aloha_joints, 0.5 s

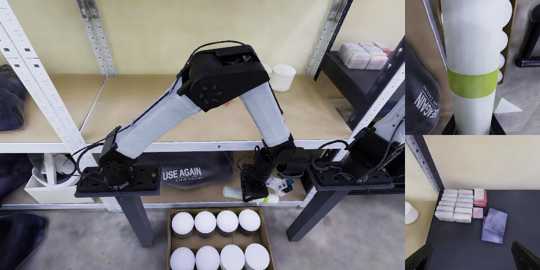R joints -64 90 95 -61 -49 -49, 274 -580 792, 84 0 -55, 1 -100 1, 95. L joints -87 138 80 -43 1 9, 13 -44 362, -3 18 -98, -99 10 5, 32. Camera -316 121 974, 70 -5 -72, -4 -100 2
[-1.524, 2.407, 1.399, -0.743, 0.024, 0.151, 0.34, -1.116, 1.576, 1.659, -1.067, -0.848, -0.853, 1.00]

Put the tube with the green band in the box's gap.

[-1.582, 2.840, 1.482, -0.287, 0.055, -0.002, 0.28, -1.116, 1.576, 1.659, -1.067, -0.848, -0.853, 1.00]
